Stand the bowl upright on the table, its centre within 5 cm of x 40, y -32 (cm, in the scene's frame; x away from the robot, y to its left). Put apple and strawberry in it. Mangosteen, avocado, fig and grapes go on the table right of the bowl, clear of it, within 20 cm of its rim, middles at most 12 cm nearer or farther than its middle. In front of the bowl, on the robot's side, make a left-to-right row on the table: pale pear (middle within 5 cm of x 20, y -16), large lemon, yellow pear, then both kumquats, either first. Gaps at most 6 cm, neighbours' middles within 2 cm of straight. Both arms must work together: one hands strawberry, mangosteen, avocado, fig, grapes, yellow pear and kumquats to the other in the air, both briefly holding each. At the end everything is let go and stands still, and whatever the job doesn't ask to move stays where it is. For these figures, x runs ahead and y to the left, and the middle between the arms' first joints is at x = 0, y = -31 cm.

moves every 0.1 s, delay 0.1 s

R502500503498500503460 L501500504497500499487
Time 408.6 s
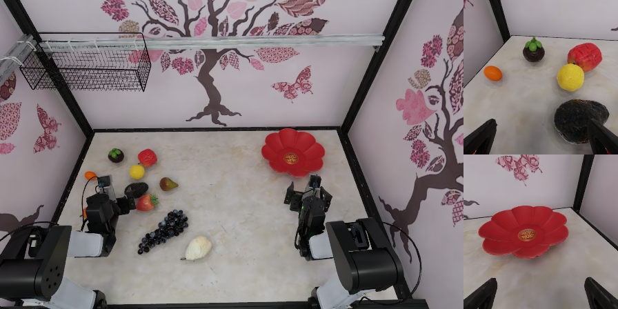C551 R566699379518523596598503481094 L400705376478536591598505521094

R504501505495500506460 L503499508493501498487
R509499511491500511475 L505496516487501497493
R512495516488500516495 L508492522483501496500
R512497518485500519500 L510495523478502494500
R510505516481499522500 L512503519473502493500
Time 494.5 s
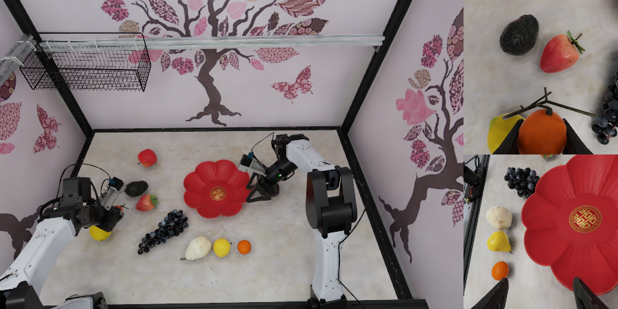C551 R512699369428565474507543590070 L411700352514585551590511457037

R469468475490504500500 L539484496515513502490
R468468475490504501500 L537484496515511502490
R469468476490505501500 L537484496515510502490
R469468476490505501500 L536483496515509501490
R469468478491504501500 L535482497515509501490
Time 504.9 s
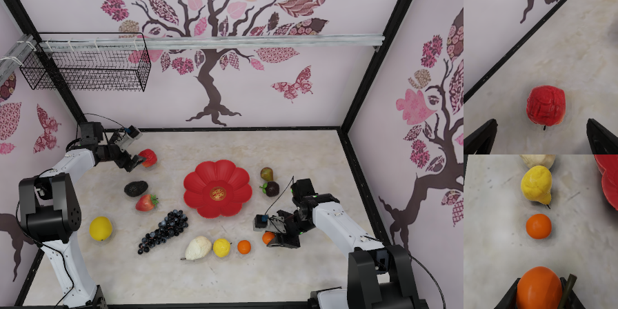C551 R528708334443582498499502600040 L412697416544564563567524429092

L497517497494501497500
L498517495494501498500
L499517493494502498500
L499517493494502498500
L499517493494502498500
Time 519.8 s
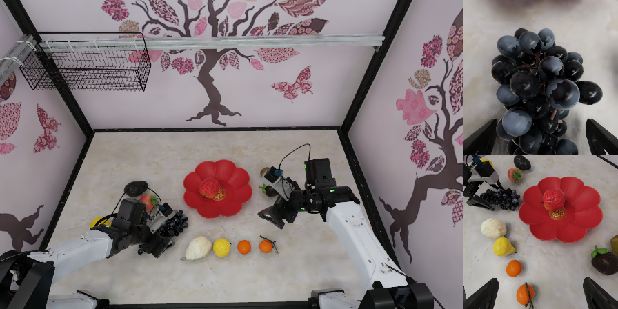C551 R526680351431566530549512587091 L445720344541582539570499428090

R480493493498486504500 L500500504501498501460
R480492493498486504500 L500499503501498501460
R480492493498486504500 L499500502500498501460
R480492493497486504500 L499500502500499501460
R480493493497486504500 L499500502500499501460
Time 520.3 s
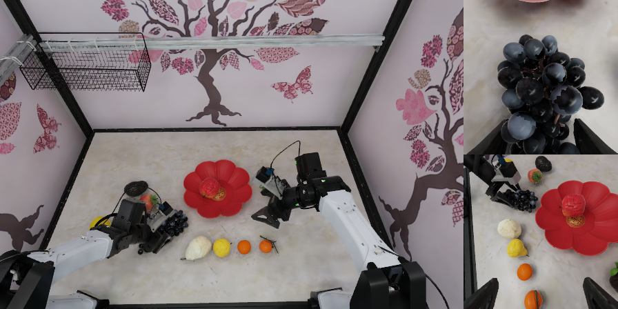C551 R519680349425565516535518592091 L446720345541582540570500429066

R481493492497486504500 L499500502500499501460
R482493492497487504500 L498489501502501502490
R483493492497487504500 L497479500504503502490
R484493493497488504500 L499465498508507503490
R485494493498489504500 L503452499512511504490
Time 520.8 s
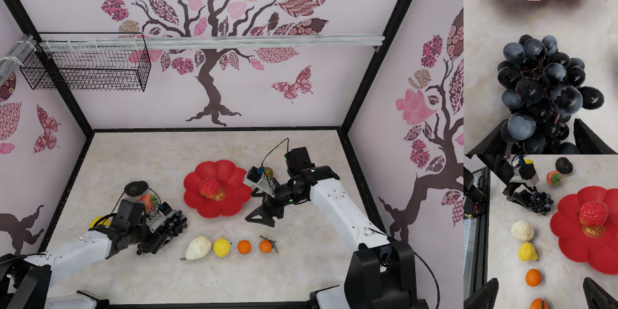C551 R513679347422563501520523595091 L445718344540582541570501428066

R488494494498492503500 L505456500512511504490
R489494494498492503500 L512462498513514505490
R488494495498492503500 L518469495514516507490
R487494495498491503500 L525471495516519507490
R487495494497491503500 L528469499519519507490
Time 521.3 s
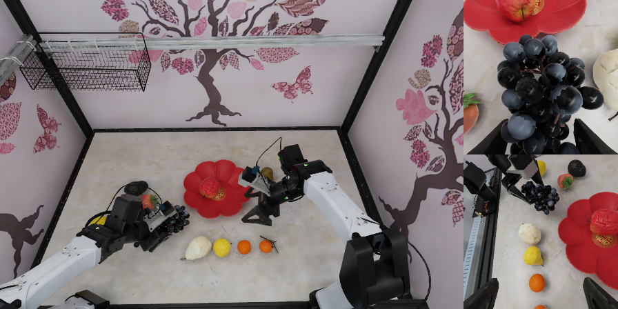C551 R509679346421561493511525596091 L449705342543578546557515420066

R489494494497492503500 L530469503521518506490
R489495494497492503500 L532469505523518506490
R490495494497493503500 L533467507524518505490
R490495494497493503500 L534464509525518504490
R491495495498493503500 L533464510524516503490
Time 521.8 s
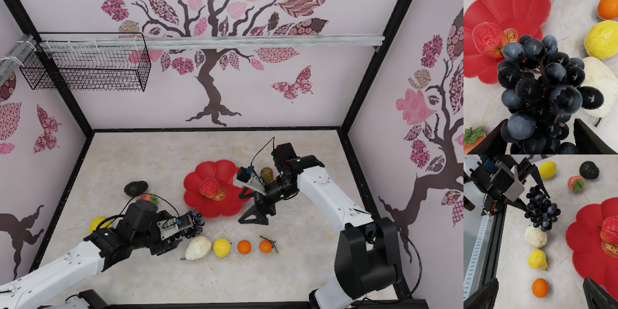C551 R506679345421559485503528596091 L460701339548574548533536413066

R491495495498494503500 L531466510522515502490
R492495496498495502500 L522473510517510501490
R493495495498495502500 L519474510515508500490
R493495496498495502500 L519475509514508500490
R493496496498496502500 L518476508513507499490
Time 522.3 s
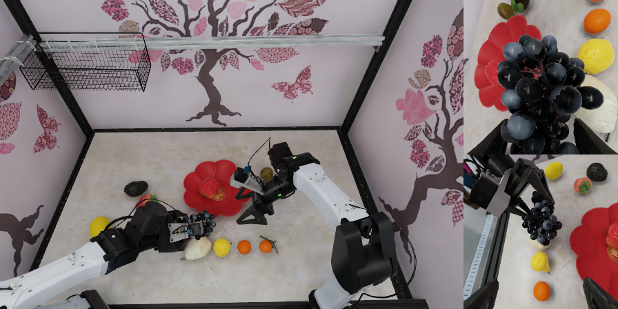C551 R504679344421558481498529596091 L468696339552568552516552416066

R493496496497496502500 L518476508512507498490
R494495496497496502500 L516477507511506498490
R494495497498497502500 L516477507510506498490
R494496496498497502500 L516477507510506498490
R494496496498496502500 L516477507510506497490
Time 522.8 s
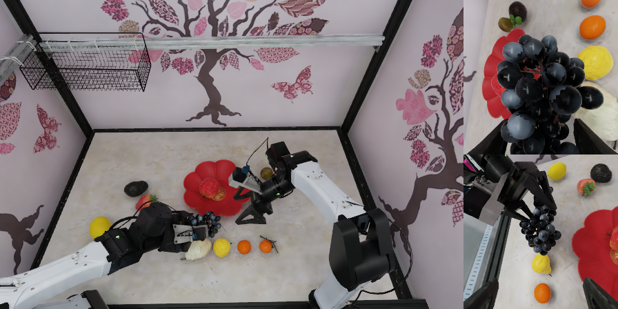C551 R503679344421557479496530595091 L472694339554566553509558419066

R494496496498496502500 L514478507509505497490
R495496497498497501500 L514478506509504497490
R496496497498498501500 L514478506509504497490
R496496497498498501500 L513479506508504497490
R496496498 L510480507507502496490
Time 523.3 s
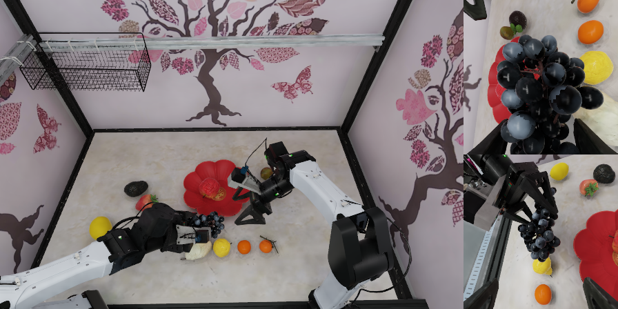C551 R503678343421557477494530595091 L474693338556564553504562422065

R497497498 L509480507506502496490
R498498498 L508481507506501496490
L508481507505501496490
L508481507505501496490
L507483506505501496490
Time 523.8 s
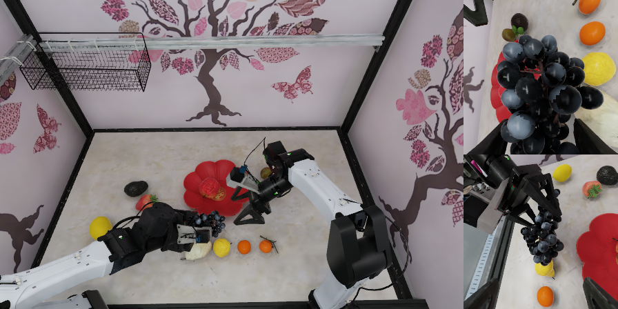C551 R502678343421556475492531595091 L475691339556562554503564423065

L505490503503501497490
L502497501
hold
hold
hold
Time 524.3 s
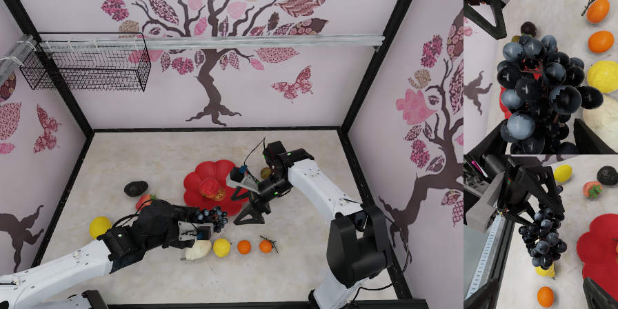C551 R502677343421556475492531595091 L477688340558559556505567426065

hold
R493505500
R485509500
R476515499
R472522498
R471526497
R472527498500503499500
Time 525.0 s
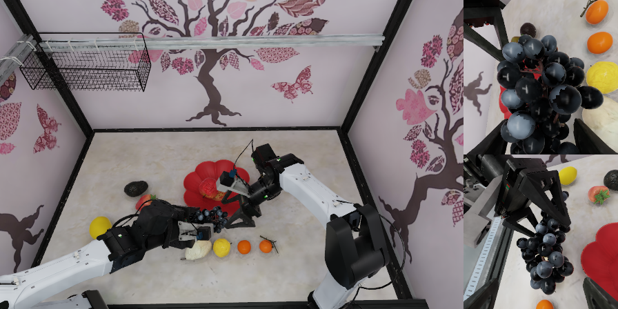C551 R494680340421555472488531594091 L477688340559559556505566425065

R476524501501503499500
R479521503501504498500
R488516506502505498500
R495512507502505498500
R500509507501504498500
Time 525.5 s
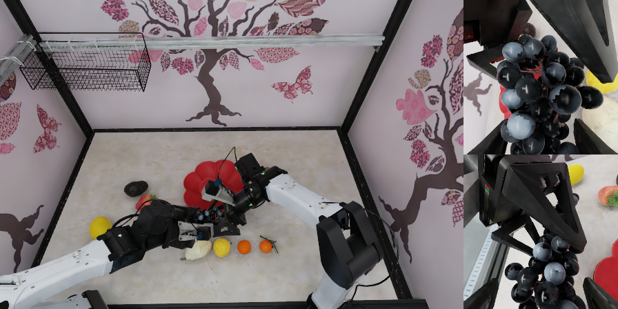C551 R485686338421554471487532594091 L477688340559559556505566425065

R502508506501504498500
R504507505501503497460
R505506505501503497460
R505505504501502497460
R505505503501502497460
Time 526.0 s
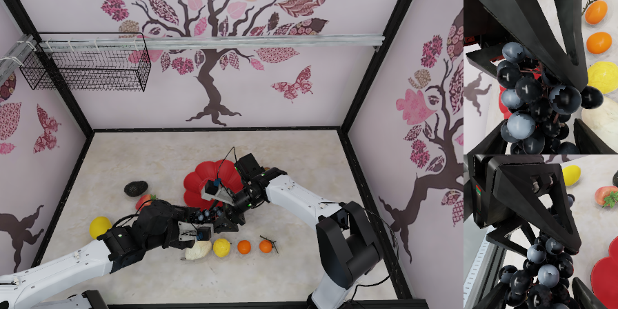C551 R484687339420554472489532594068 L477688340559559555504566425065

R504505503501502497460
R504505503501502497460
R504505503501502497490
R504505503501502497490
R504505503501502497490
R503505502501502498490
R503505502 L500500500500500500522
R503504502 L500500500500500500522
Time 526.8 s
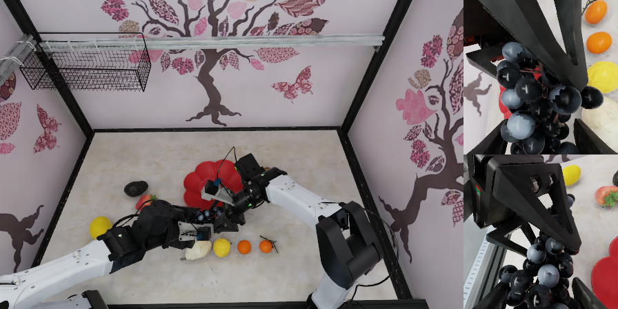C551 R484687339420554472489532594068 L477688340559559555504566425066

R503503502 L500499500500500500520
R500496500
R506497505500501502490 L493494494498498500500
R514500511500502502490 L486487487496496500500
R523504517500506502490 L481486482491493501500
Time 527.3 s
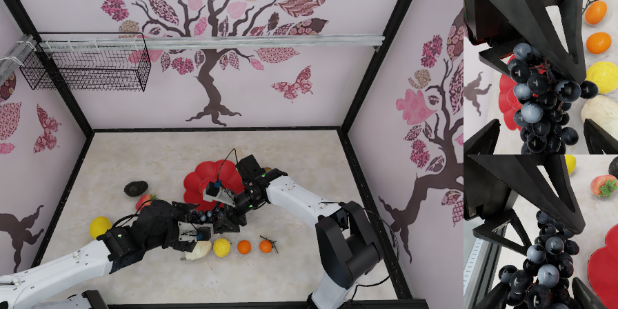C551 R487690340422558476494531595068 L476687339559559555505566425087

R529507519501507501490 L479489480486490502500
R532506517501511500490 L483505482480487504500
R532501517503515500490 L485520484476485505500
R532495515505519499490 L488529486474483506500
R531490517506521499490 L490532488473482506500
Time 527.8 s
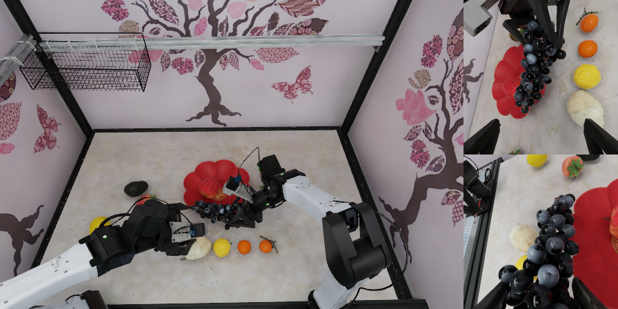C551 R501695348422561489512532594068 L473683334555566552516553417087

R530489520506523498490 L492531490474481505500
R530491522506524498490 L492528490474481504500
R531494521505525497490 L493527490475481503500
R532494522505525497490 L494525489475482503500
R533493523505526497490 L495524488477484503500
